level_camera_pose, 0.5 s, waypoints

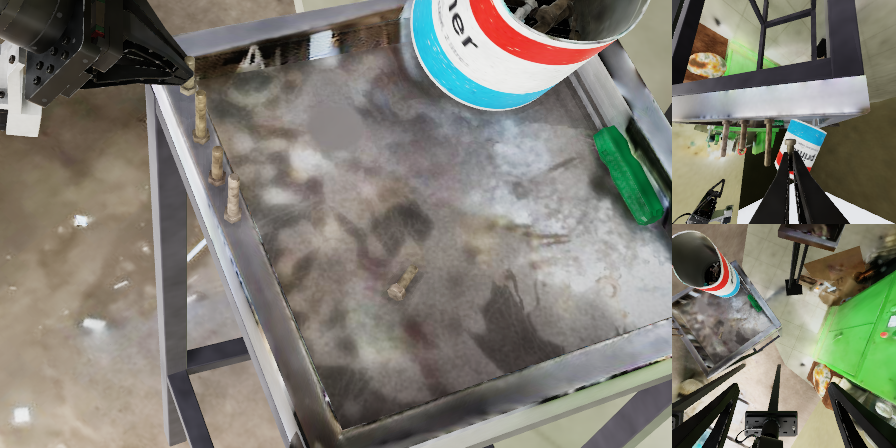R 351 390 195, 13 88 46, 97 -1 -25, 95. L -37 615 446, 80 60 3, -9 7 99, 7. Camera 692, 10 87 48, 99 -12 0
R588597299513588546597499475095 L491654361580560503491507599007

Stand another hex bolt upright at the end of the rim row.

L491659362580559505491503600000
